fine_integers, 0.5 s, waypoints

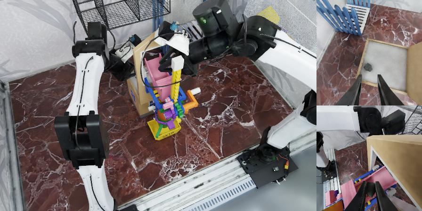R 280 -4 364, 40 71 -57, 88 -47 3, 21. L 427 50 208, 16 -62 -77, -97 -25 1, 34. Camera -105 181 857, 47 -21 -86, -40 -92 0
27990,-387,36396,-20871,-12765,-11093,2073,42675,5027,20838,20660,-15955,7472,3388

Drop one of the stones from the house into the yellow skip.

28132,-21,36119,-20884,-12775,-11115,1850,42672,5028,20826,20663,-15949,7467,3462
